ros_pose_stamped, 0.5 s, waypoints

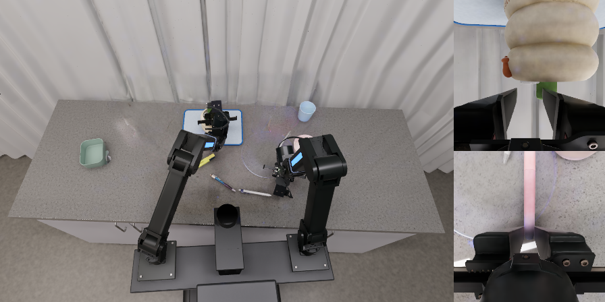R 323 -239 53, 35 -10 -93, -35 -94 -3, 14. L 616 35 122, 94 6 -34, -7 100 1, 33. Camera -148 28 1116, 49 -3 -87, -6 -100 0
right_pose: {position: {x: 0.3228, y: -0.2388, z: 0.0530}, orientation: {x: 0.967, y: -0.176, z: 0.185, w: 0.017}}
right_gripper: {position: 0.0138}
left_pose: {position: {x: 0.6161, y: 0.0345, z: 0.1220}, orientation: {x: -0.026, y: 0.819, z: 0.021, w: 0.572}}
left_gripper: {position: 0.0326}

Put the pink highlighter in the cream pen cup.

right_pose: {position: {x: 0.3655, y: -0.1911, z: 0.1230}, orientation: {x: 0.874, y: -0.407, z: 0.257, w: -0.070}}
right_gripper: {position: 0.0000}
left_pose: {position: {x: 0.5762, y: 0.0368, z: 0.1270}, orientation: {x: -0.057, y: 0.835, z: -0.003, w: 0.547}}
left_gripper: {position: 0.0306}
